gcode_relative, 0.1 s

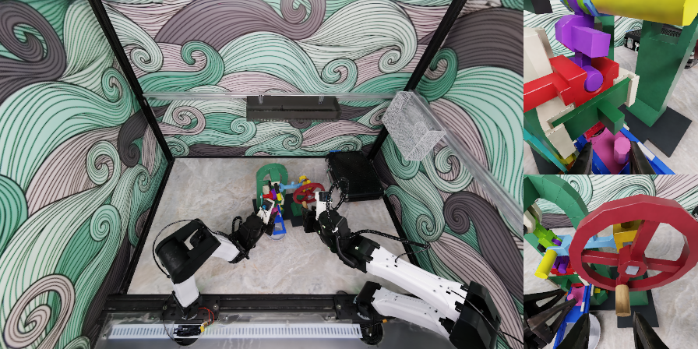R 283 -117 203, 87 27 -40, 20 -96 -21, 39. L 331 12 104, 81 -52 -26, -54 -84 -1, 32. Camera -126 57 887, 64 0 -76, 0 -100 0

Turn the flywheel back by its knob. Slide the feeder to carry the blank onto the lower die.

T1 G91 G1 X0.0 Y0.0 Z-0.3 A0.0 B0.0 C0.0 S40.1
T2 G91 G1 X0.2 Y0.2 Z0.4 A0.0 B0.0 C0.0 S33.5
